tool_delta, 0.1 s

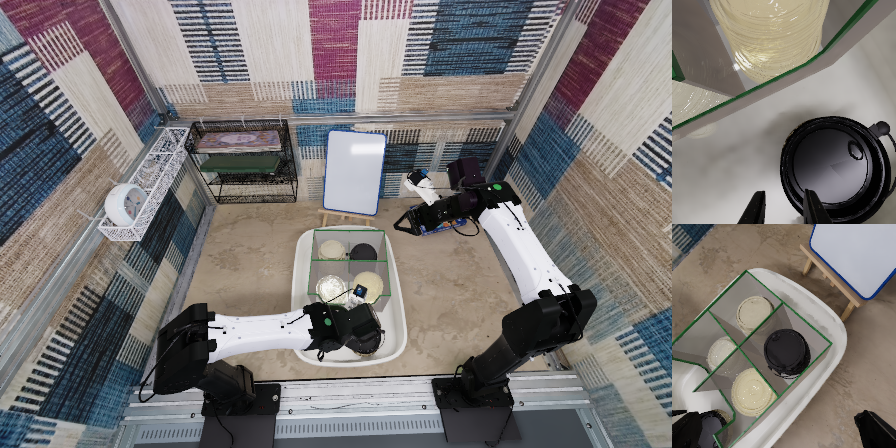R 183 590 509, -63 70 34, 68 28 68, 92. L 24 783 291, 22 87 44, 88 1 -47, 25. Camera 891, -2 77 64, 100 2 0

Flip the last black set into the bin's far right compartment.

R513492500508506499501 L500500500500500500501
